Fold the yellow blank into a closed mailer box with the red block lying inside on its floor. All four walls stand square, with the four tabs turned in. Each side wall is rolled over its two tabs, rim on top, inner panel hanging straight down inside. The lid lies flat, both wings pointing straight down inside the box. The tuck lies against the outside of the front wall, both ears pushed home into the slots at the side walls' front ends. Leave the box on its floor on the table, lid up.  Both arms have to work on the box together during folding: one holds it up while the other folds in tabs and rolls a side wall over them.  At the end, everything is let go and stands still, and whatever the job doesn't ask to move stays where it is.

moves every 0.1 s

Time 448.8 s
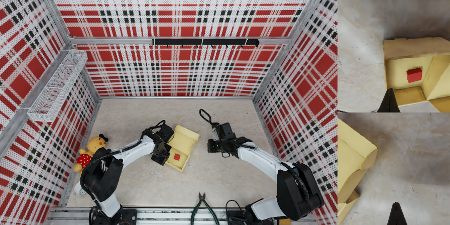C551 R556708356475586544596519518000 L496713339523597510550479584000

R492504505519472505500 L506489527532493504500
R492503504519472505500 L504489525525494502500
R491503502519472506500 L502488523518495500500
R491502501519472506500 L501489519512496499500
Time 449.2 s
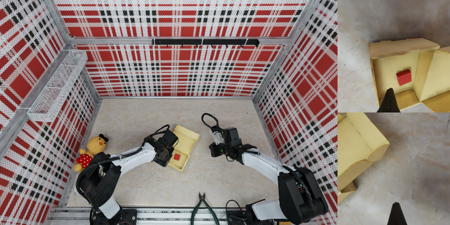C551 R556710355461579548589518542000 L498713342520594528549466580000

R491502500520471506500 L499490515509497499500
R491502499520471506500 L499491511507497499500
R491502498520470506500 L499492509506498499500
R491503497519470506500 L499493507505498499500
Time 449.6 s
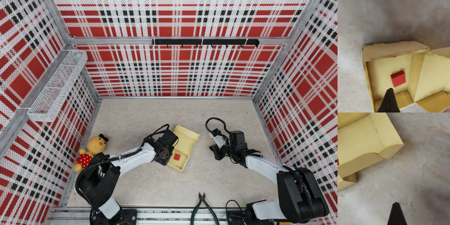C551 R557711355447569549575513564000 L498711344520592533548462579000

R491506495518470505500 L499495505504499500500
R491509492517470505500 L499498503
R491510490517470505500
R492507491513477505500
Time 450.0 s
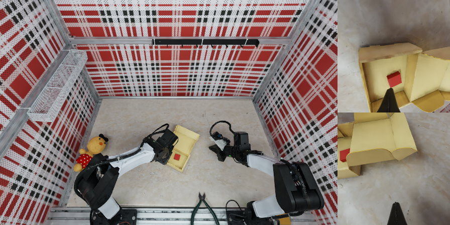C551 R557712355434561544557504582000 L498710346520591536547459578000

R492506491509484504500
R492504491505490504500
R494505492502494504500
R495507492500495503500
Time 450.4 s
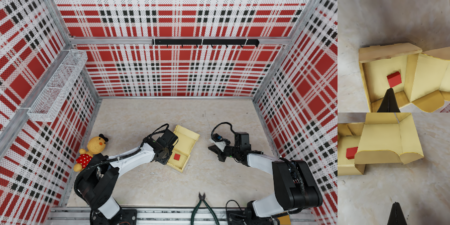C551 R555712355430558542550499586000 L498710346520591536547459578000

R496507493499496503500
R497507494499497502500
R499505496
R500502499
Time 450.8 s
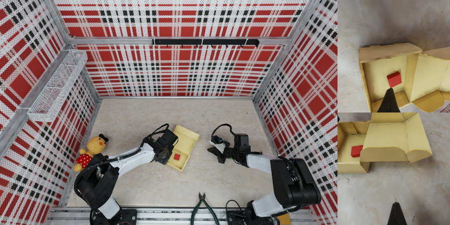C551 R554714353427557539548500588000 L498710346520591536547459578000

hold
hold
hold
hold
R493505504502501505500 L501511502
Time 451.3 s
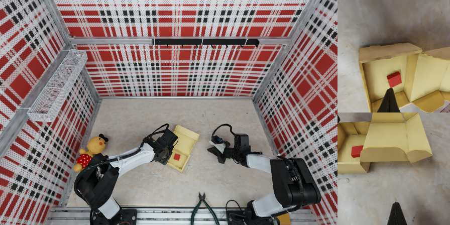C551 R554714353427556539547500588000 L498710346520591536547459578000

R486511508505501510500 L503522505
R480515510507501514500 L504531508
R477511514510501517500 L505537511
R474502519514501518500 L505532511
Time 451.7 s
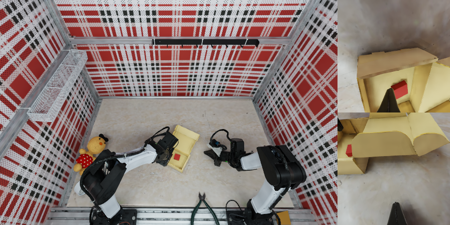C551 R550724354422548541548505588000 L498719346518592534547461579000

R474496523516502519500 L506525510
R481488519514502515500 L506519508
R489484514511502510500 L505517506
R495485509506502505500 L503518504
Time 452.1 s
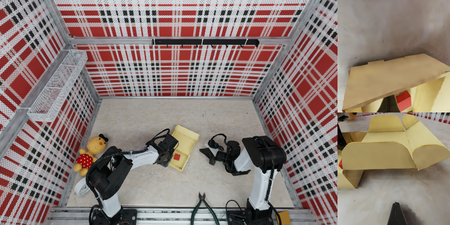C551 R545724358417533546548500588000 L499724348519591535546460579000

R497489505503502503500 L502519503
R490494506 L502515503
R483496509500501502500 L502511502
R479497513 L501509501
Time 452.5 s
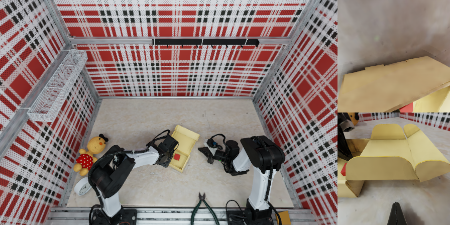C551 R542722359416530545547500588000 L499726348520591537546458578000

R482499516 L500509500
R487499516500504501500 L499509500
R493501512500504501500 L499509500
R494501511500504500500 L499509499
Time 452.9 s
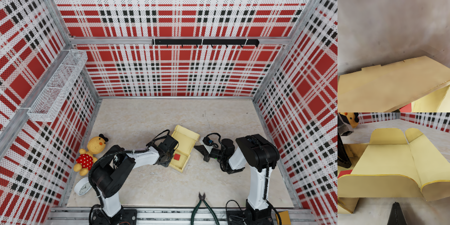C551 R538722362415529545547500588000 L500726349521590537546457578000

R494500510500503500500 L498509498
R492498511501503500500 L498508497497501501500
R492499511 L498508497497501501500
R492501511500503500500 L497508497497501501500
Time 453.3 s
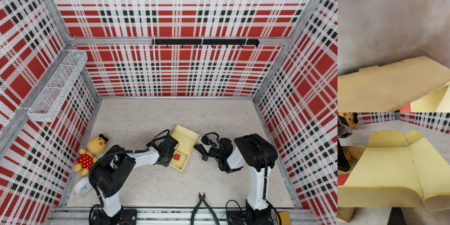C551 R535722363415528545547500588000 L500726349521590538546457577000

R494501510500503500500 L497508497497500501500
R496501509500503500500 L497508496497500501500
R498500507500503500500 L497508496497500502500
R499500507 L497508496497500502500
